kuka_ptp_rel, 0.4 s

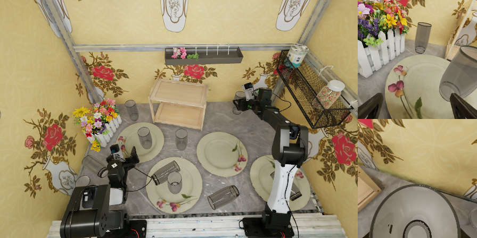R joints -5 127 100 -3 -26 -12, 623 -297 146, 81 35 -46, 38 -92 -4, 65. L joints 3 78 4 61 -2 -10, 327 331 104, 97 10 -22, 13 -98 14, 91. Camera -125 61 887, 64 0 -77, -2 -100 -1

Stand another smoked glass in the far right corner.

R: PTP_REL {A1 0.47, A2 10.14, A3 12.53, A4 1.79, A5 9.57, A6 5.39}
R: GRIP(24.3)
